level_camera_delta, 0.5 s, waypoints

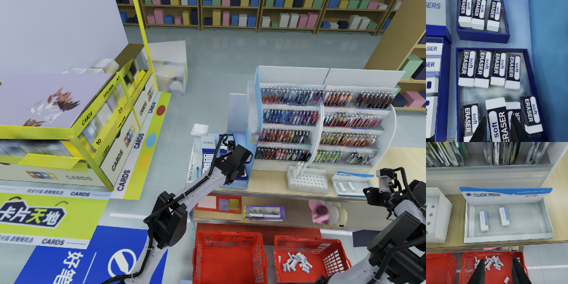R 657 768 422, 10 67 73, 99 -1 -14, 24. L 90 755 542, 14 74 65, 99 -13 -6, 21. Camera 892, 0 74 68, 100 0 0

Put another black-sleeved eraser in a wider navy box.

R499502499500500501499 L497508505501496502489
